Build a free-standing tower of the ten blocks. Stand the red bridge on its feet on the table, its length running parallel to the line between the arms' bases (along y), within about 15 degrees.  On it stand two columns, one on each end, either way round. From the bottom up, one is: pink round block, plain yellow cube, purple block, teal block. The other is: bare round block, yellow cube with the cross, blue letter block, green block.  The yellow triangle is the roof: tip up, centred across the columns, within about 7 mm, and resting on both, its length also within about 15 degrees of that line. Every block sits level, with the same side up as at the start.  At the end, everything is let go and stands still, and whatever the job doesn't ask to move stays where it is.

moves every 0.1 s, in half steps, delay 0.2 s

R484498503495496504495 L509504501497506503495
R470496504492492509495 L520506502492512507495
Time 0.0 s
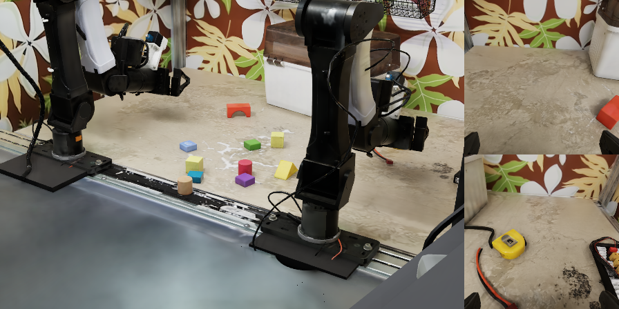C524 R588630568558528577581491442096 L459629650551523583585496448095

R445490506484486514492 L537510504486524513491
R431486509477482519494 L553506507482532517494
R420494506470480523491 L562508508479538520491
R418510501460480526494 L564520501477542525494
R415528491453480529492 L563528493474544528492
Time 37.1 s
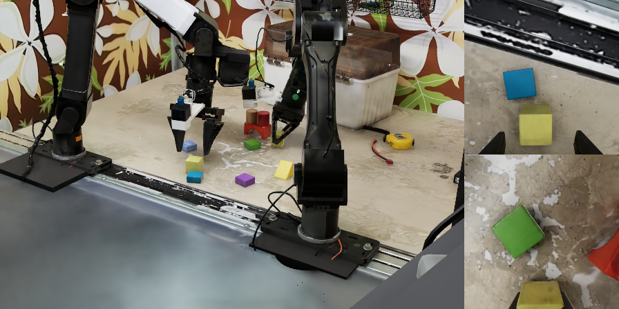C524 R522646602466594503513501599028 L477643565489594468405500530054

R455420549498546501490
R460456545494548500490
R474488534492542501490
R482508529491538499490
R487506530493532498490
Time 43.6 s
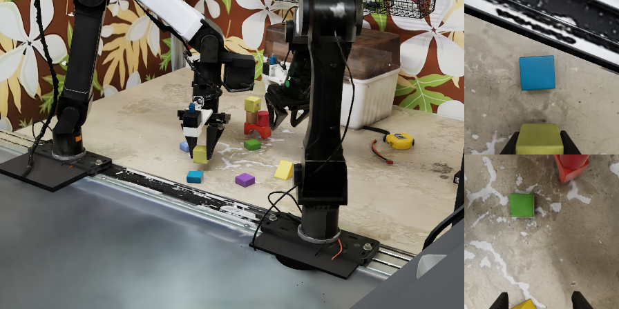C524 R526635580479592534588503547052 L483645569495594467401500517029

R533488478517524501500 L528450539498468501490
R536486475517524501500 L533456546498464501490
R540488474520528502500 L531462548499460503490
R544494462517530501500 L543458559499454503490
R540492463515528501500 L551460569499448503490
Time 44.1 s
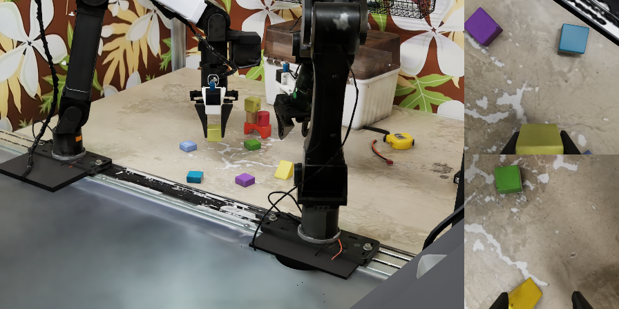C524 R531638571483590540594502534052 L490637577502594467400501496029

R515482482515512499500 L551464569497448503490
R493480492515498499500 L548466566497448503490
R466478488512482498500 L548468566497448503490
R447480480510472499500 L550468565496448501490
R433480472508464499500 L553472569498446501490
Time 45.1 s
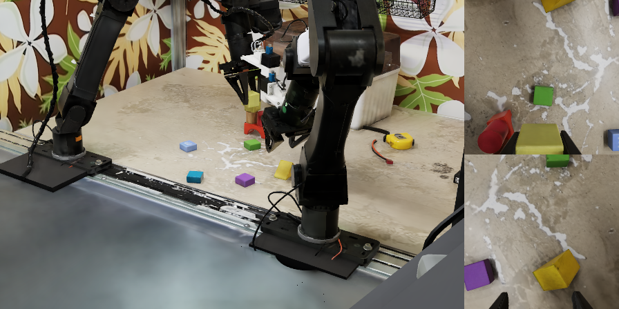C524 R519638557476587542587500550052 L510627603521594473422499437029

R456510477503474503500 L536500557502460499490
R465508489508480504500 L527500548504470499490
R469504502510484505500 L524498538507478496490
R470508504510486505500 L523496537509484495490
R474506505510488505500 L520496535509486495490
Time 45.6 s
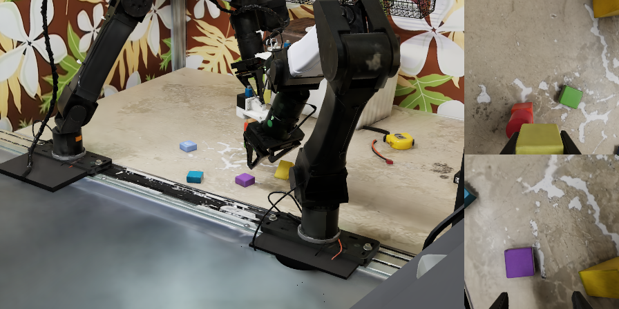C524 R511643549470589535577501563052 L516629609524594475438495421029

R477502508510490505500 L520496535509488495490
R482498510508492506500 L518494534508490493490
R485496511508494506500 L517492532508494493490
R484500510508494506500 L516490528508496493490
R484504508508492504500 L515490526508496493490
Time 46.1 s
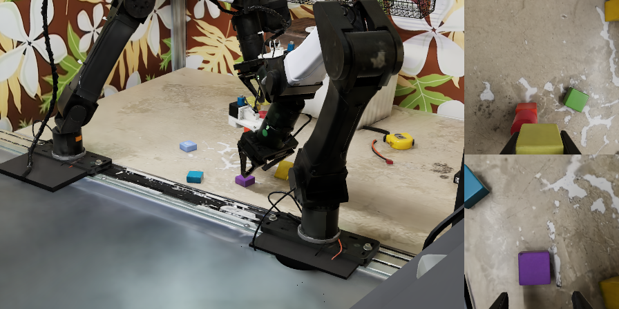C524 R508646548469588534575501567052 L517629611525594477442495419029

R484504508506492504500 L513492525508496493490
R485496511506494504500 L513492525508496493490
R487490513508496506500 L512492523508496493490
R489488512508496506500 L510492518507498496490
R491488511508496506500 L505496509
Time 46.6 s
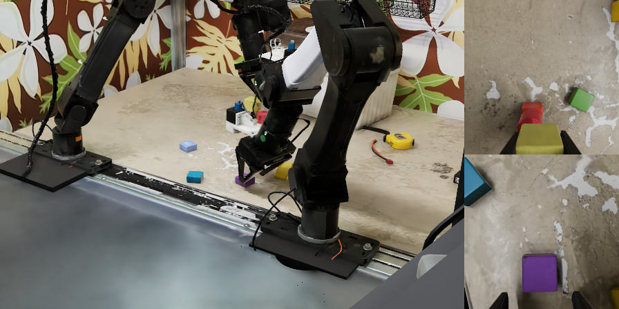C524 R507649548468589534573501568052 L518629613527594479443498418029

R491488510506496504500 L503498503
R491486510506496504500
R492488509506496504500
R494488508506498504500
R494490508505498502500
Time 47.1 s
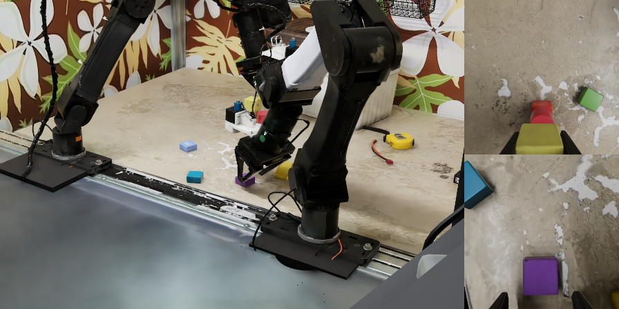C524 R506649548467588534573501569052 L519628614528594481444501417029

R498492507
R499494504
R499496504
R501496504
R501496504
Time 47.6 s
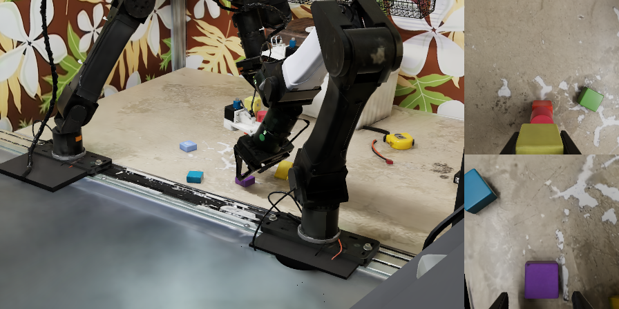C524 R506648549465587536572500570053 L519628614528594481444501417029

R501496504
R499496503
R499496503
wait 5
L499514498
L500526500
L496542501
L494548502
L495538504499502498490
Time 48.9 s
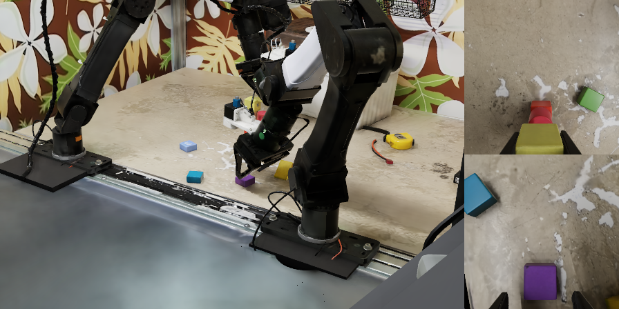C524 R506647549465587536572500570053 L518631614527594481444499417029

L498522507
L505506509502502493490
L504502507
L502500506
L499500504
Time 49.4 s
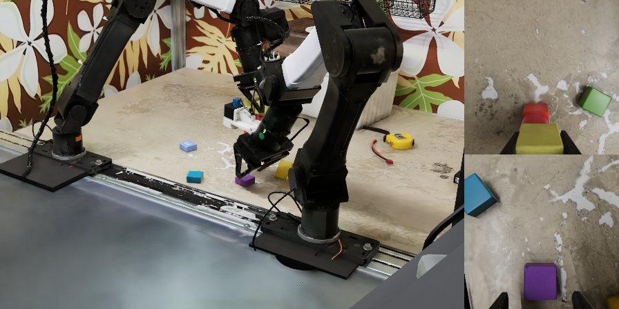C524 R506647549465587536572500570053 L517637614527594480444498417029

R494514506 L499500504
R486528515
R488534515
R492530513
R497518510507502502500
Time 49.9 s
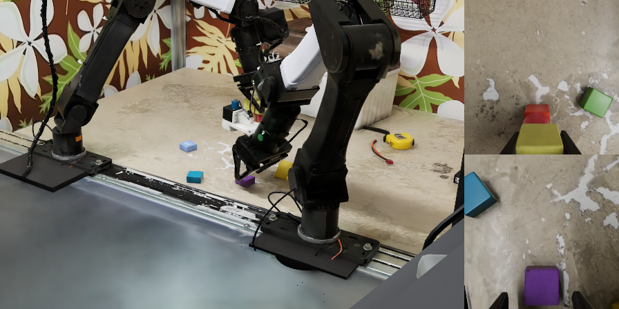C524 R504650550465588534571501570053 L517637614528594479443499418029

R501516502
R502518495 L499502504501500502526
R502516495 L501502504501498502526
R502516495 L499480503501498502518
R502518493 L497458499
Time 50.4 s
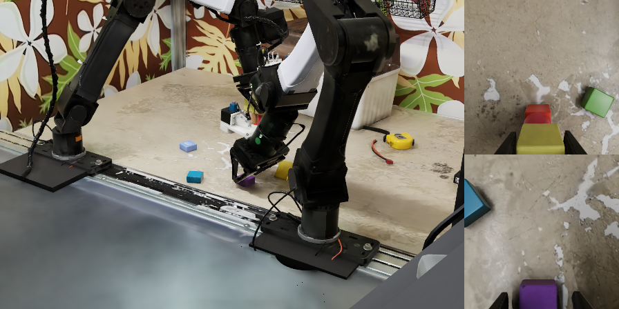C524 R504650552464586537572500570053 L517637615528594480443500418053

R504516492 L490428495498502501500
R501510496 L483404493
L473398490498504501500
R500502500500500500467 L447404482498508501500
R500502500498500501467 L426410476497514499500
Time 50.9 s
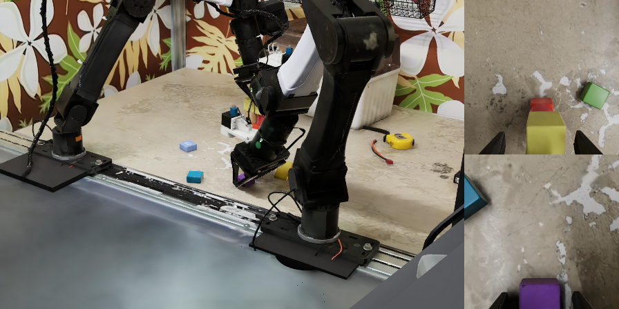C524 R504652551465586537572499570053 L516630616527594481442499418053

R501502497498500501481 L413438473497516499500
R501502497497500499493 L407468470497518499500
R504482505497498499493 L414500470496518499500
R507462514497498499493 L427514472495520498500
R510444537497496499490 L442512478497518492500
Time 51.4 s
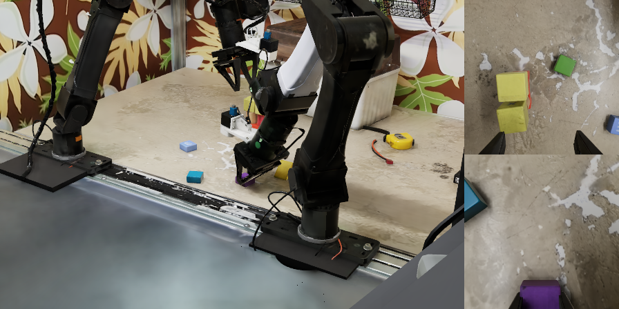C524 R504652551465586537572499570028 L500624613522595479437498423053

R511428557502494499490 L451508481498518488500
R509440550501492502490 L467496484500514487500
R508452548498488501490 L467498484498514488500
R508460548494486500490 L460502482498516488500
R505466539496486501490 L466500482497512491500
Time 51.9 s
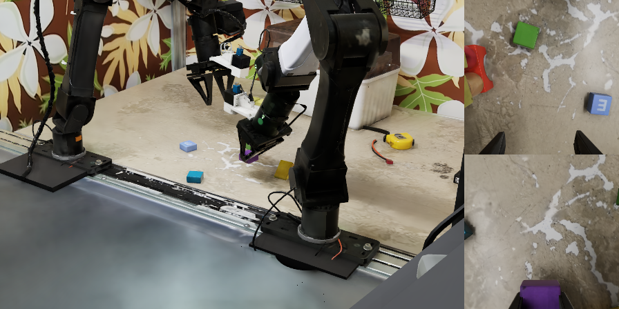C524 R506642561466586538572498569028 L488631611520595477430497428053

R504460549499486503490 L462502481497514491500
R507460551499486503490 L460504482499514490500
R504466543499488503490 L466500482497512491500
R506464549499488503490 L466498482497512492500
R505462551499486503490 L471496484497512491500
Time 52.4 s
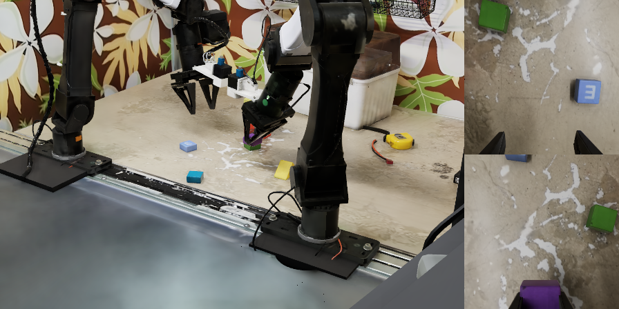C524 R508637573465587536569498572028 L477637609519595475426497433053

R509458569497486503490 L474492469496510493500
R511456575499486504490 L484484455496506493500
R511460570499486504490 L493484435496504493500
R510464566497486503490 L492492420496502495500
R509468564497486503490 L494520428492500496500
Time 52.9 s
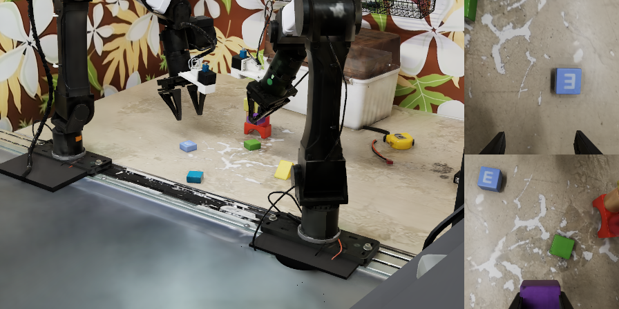C524 R511630588464586535566497575028 L472639605520595476422500437054

R510470566497484503490 L497542448493496498500
R511476562495486504490 L505544473495494498500
R511480556495486504490 L511532483496494495500
R506486536495488504490 L518516490496496495500
R505492526495488504490 L514506491495496498500
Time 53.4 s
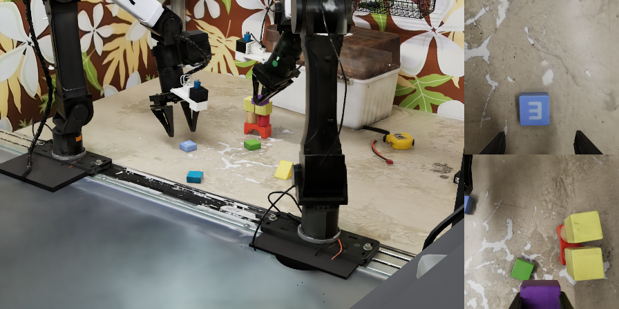C524 R513626605463586534562496578028 L469646597520595475421500438054

R503494520495490504490 L511500488494498500500
R504494524496492506490 L506498485494498500500
R505496520496492506490 L503496484492498503500
R505494515496492506490 L501496485492498503500
R503492508498494505490 L501496483492498503500
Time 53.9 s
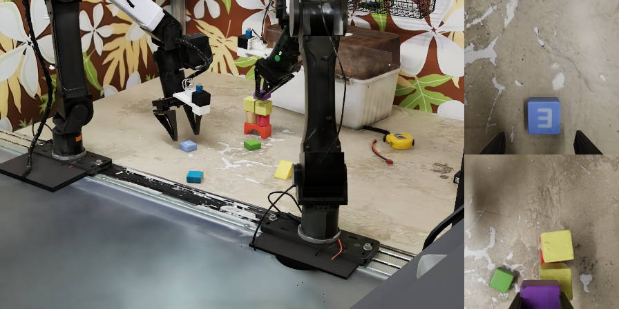C524 R514627612462587531559497580028 L471647597522595476422503438054

R500494506498494505490 L501496485492498503500
R500496506498494505490 L500496487492500503500
R501496510498494505490 L499496492
R501498510498494505490 L501496497
R501496504498496505490 L504494501
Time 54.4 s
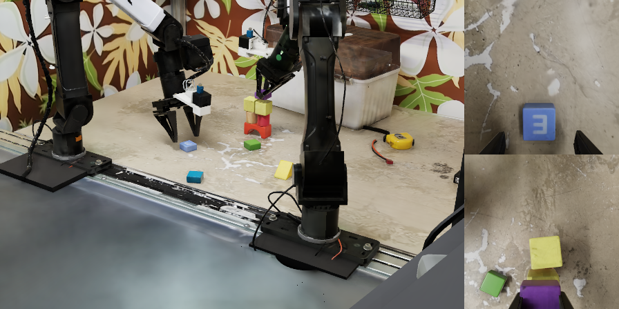C524 R515628615461587530558497581028 L471648595520594473422499437054

R500492500498496505490 L506494504
R501490497498496505490 L503496503
R501490497498496507490
R499490498500496506490
R501492496498496505490
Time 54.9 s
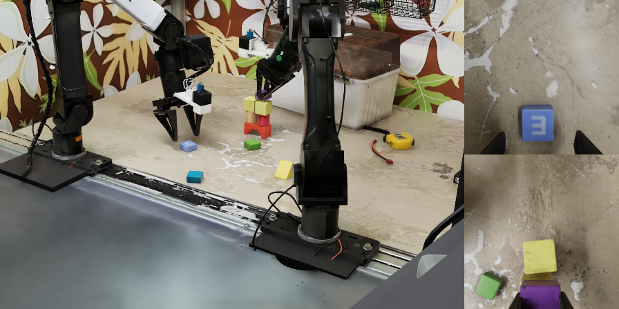C524 R515628616461587530558498582028 L471647595521594473422499437054

R499492496
R497494497
R497500497
hold
hold
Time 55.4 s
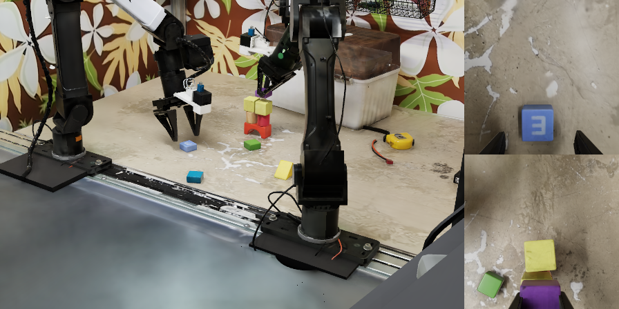C524 R515627616459587529556500583028 L471647595521594472422499437054

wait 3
R504506501
R506516498
R506516498 L505516496
R503516497 L509530495
R501510497 L509536495
R499508498 L502538493
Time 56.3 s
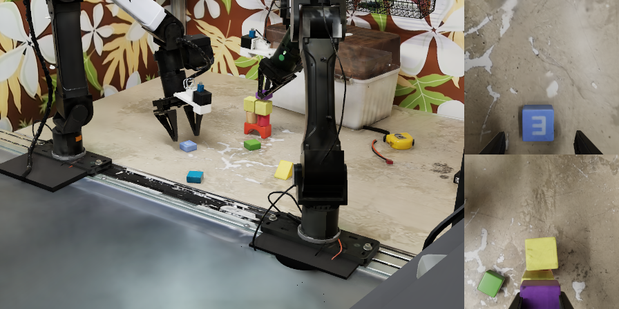C524 R516628615459587528556500583028 L472648595521594473422500438054

R499508498 L498528494
R499510498 L499518496
R499506498 L499514496
R500502500 L496514495
L494514494
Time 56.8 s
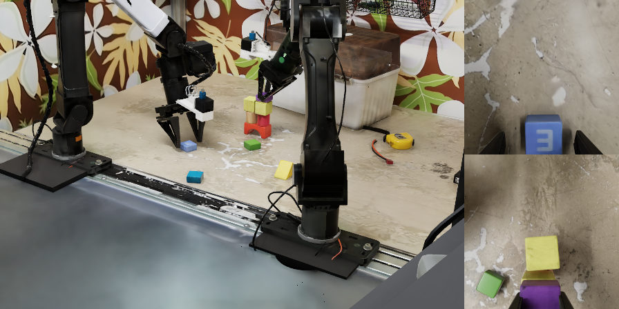C524 R515630615459587528556500583028 L473651595522594473421501438054

L494514494
R501500497502500499527 L494512494
R501500497502500499527 L497506499
R502476495500502500519 L500504500502498499466
R504444499 L501502502502498499466
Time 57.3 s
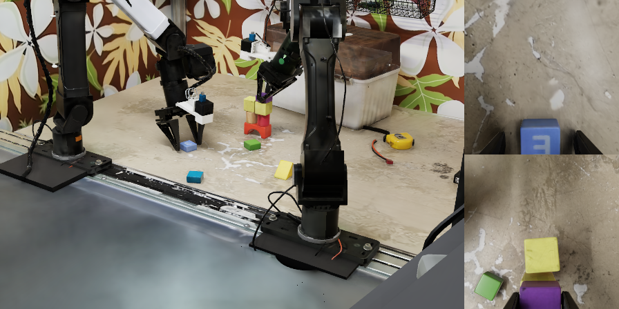C524 R515631615458587527556501583052 L472653594521594472422499438054

R514422485505512502500 L498502501502498499481
R523406467508520506500 L498500501502500499493
R523420463506520506500 L498500501502500499493
R527452455507524508500 L502480506500498500493
R528492452508528512500 L503460509
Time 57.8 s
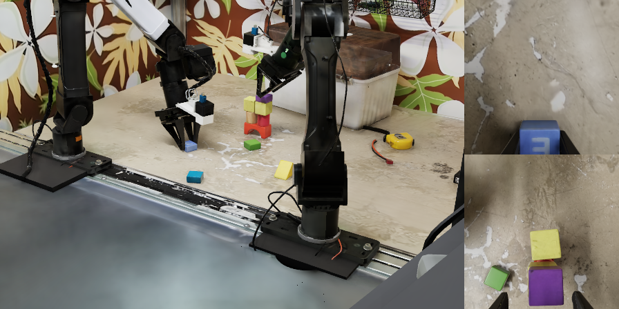C524 R518622611459586532560500580053 L472653594522594473422499437028

R529524448506530513500 L520438523501494502490
R528518465513530513500 L541418534502490499490
R522498490520526510500 L549418538503488497490
R521496493524526509500 L545430540500486500504
R525502487522526509500 L539442540498484505500
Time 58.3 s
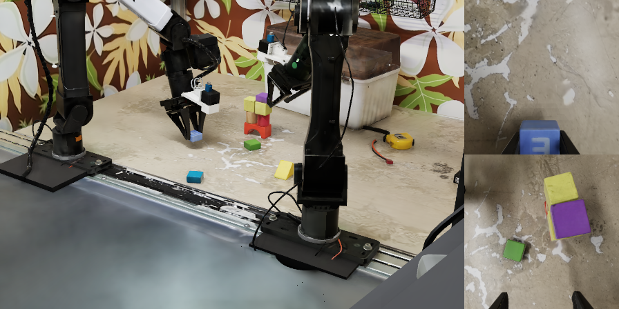C524 R524628598461584537572503569053 L479643598524594475424503435027

R520498491520522508500 L528460533496486508490
R525502492520524508500 L534460539496484506490
R526504489524526509500 L538458542496484506490
R520500491520522508500 L532464538498486505504
R521498495519520506500 L540460541499486503500
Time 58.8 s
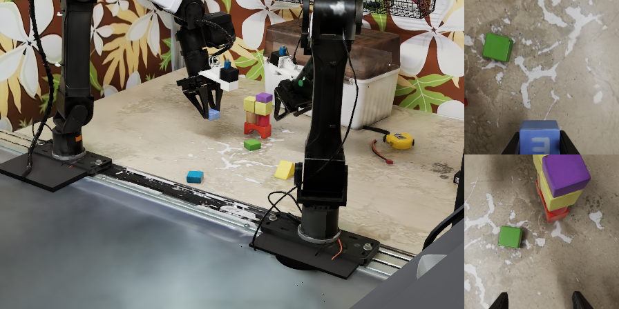C524 R528634590464580547581502559053 L487635604525594476429501430027

R521494506521520506500 L540460541497484503490
R516492505518516504500 L533468535497486503490
R498490513514510504500 L538468542499484503490
R481484530515506501500 L538468542498484505490
R460494537513504502500 L554470553499482503490
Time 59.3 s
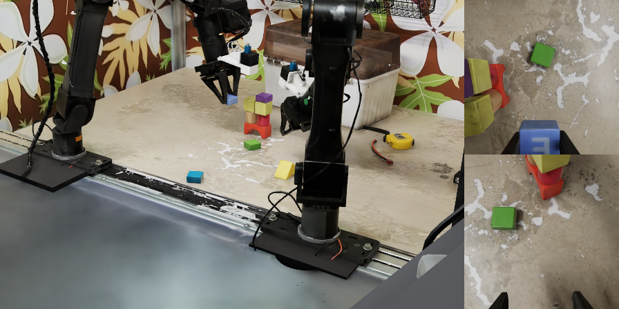C524 R531639586466577554586502551053 L496629611527594478434501425027

R443508536509504501500 L558474558499480503504
R437518538506506500500 L541486547497482503490
R445524538504508499500 L527494535497486503493
R465518533504510499500 L510498524497490503493
R475512532506512498500 L502494518499492503493
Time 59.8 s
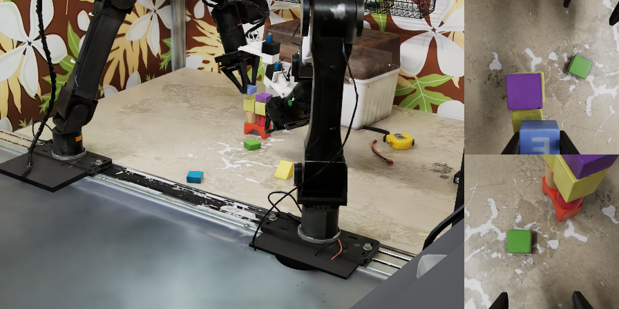C524 R519641590464575555585502553053 L507627619529594480441501419028

R481510532506510500500 L501492515
R478510529506508500500 L501490515
R479510526506508498500 L501490515
R481506525506508498500 L501488515
R487500523506508498500 L500492513
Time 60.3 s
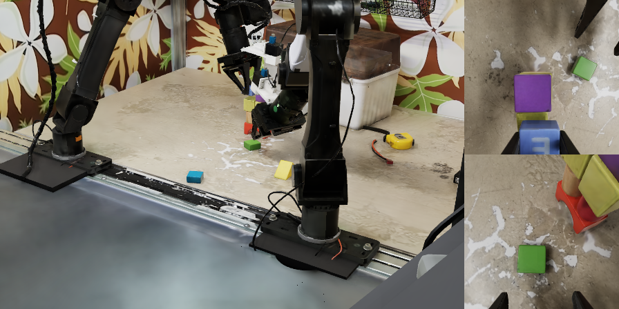C524 R514644592465575556586502551053 L508627620528594480443499418028

R491502524506508500500 L501496508
R491502524506506500500
R487504523506506500500
R486504522506504500500
R491500522506504500500
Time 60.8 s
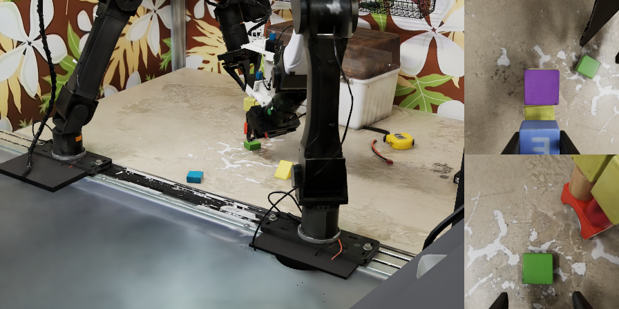C524 R512646593466575556586502551053 L508626621528594480444500417028

R496496520506506498500
R498494520506506498500
R498494518506506498500
R498494518506504500500
R498494518506504500500
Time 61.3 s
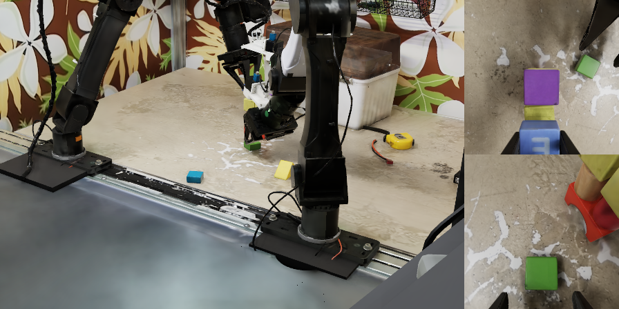C524 R511647593466575556587501550053 L508626621528594480444500417028

R499492515
R499492511
R499492509
R500494506
R499496503
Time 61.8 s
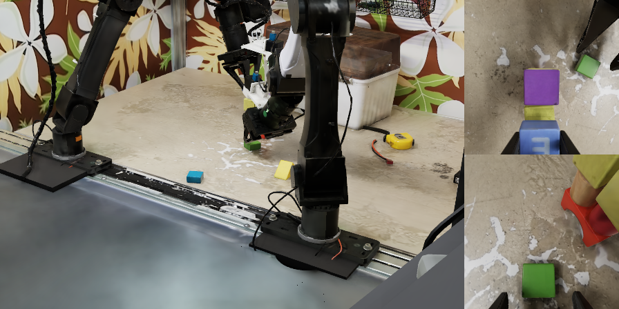C524 R511647595468574559587500548053 L508626621528594480444500417028

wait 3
L501510497
L504522494
L508526491
L509532489500502500490
L507526489
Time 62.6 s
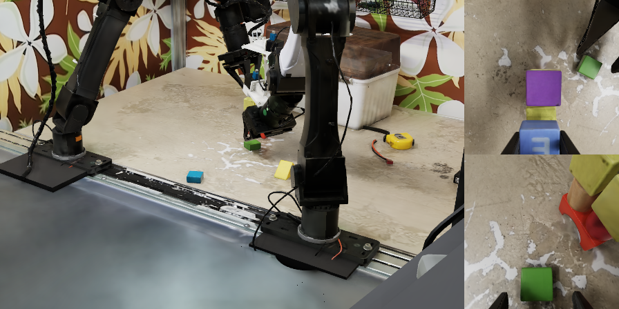C524 R511646596467574559587500548053 L508627622529594481444500417028

L505522490
L501518489
L499518490
L497516492
L501508496
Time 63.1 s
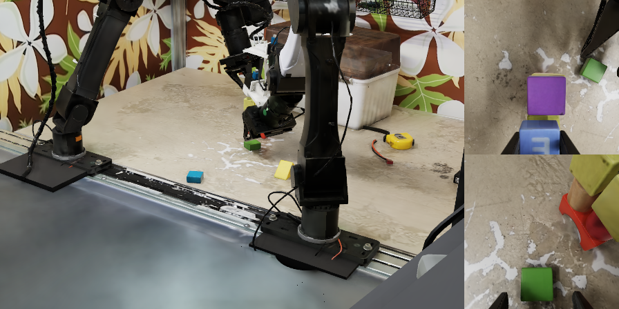C524 R511646596467574559587500548053 L509629621529594481444501417028

R492516509 L500504500
R483530518
R486534520 L497502499
R493528515
R502510512 L499502498498500501527
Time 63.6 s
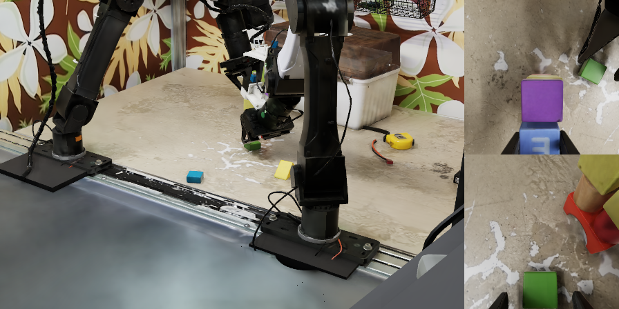C524 R508650596467575557587501550053 L509630620529594481443500418028

R502500512 L500500500500500500527
R503500508 L500480500500500500519
R504504505 L497460499
R503506503 L487434492
R503506501 L477412487
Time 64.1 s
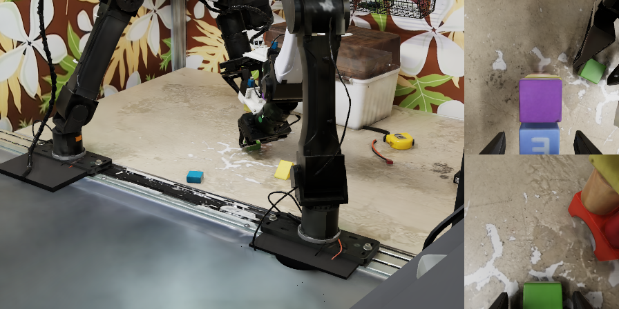C524 R508651598467574558587500549053 L509630620528594480443500418053

R503506501 L469414483500502500500
R502504499 L452416472
R501504497 L440420466502504495500
R501504497498500501467 L428436457502504495500
R501506496498500501467 L423452454501506496500
